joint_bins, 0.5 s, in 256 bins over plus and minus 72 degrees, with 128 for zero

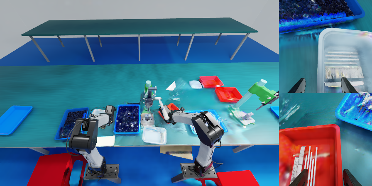R joints 30 108 59 -24 45 83, 376 -235 53, 53 -52 -67, -81 -55 -20, 56. L joints -5 99 48 -22 -45 -79, 328 399 56, 27 68 -68, 96 -22 17, 55. Camera -107 59 876, 68 0 -74, -1 -100 -1

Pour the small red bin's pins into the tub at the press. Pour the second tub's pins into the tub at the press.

128 128 128 127 128 129 153 128 128 128 128 128 128 153
